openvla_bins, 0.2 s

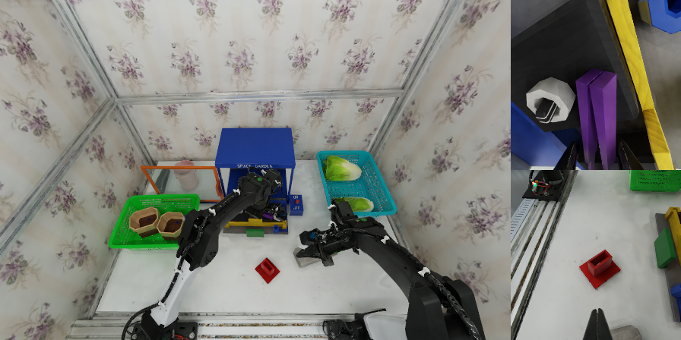R 147 275 709, -80 45 40, -9 -74 66, 0. L 9 167 906, -3 47 88, -44 78 -44, 36. Camera 860, -3 -66 -75

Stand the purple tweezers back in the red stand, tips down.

128 128 128 128 128 128 0 129 127 128 129 128 128 66
